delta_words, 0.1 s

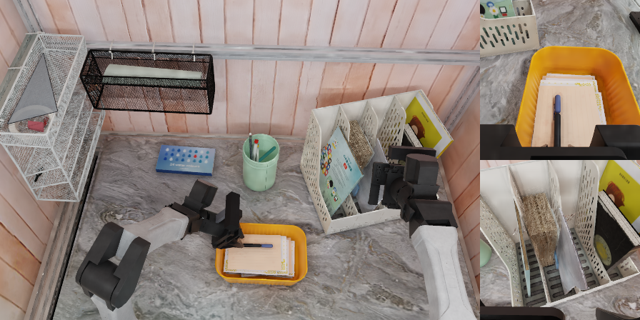R 361 895 519, 6 65 76, 100 0 -8, 74. L -1 1078 478, 83 56 -3, -3 -2 -100, 25. Camera 1134, 0 82 57, 100 0 0

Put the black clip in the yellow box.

R right 0 tipaway 0 L left 1 up 51 away 9 tipaway 3 tipright 2 open 1
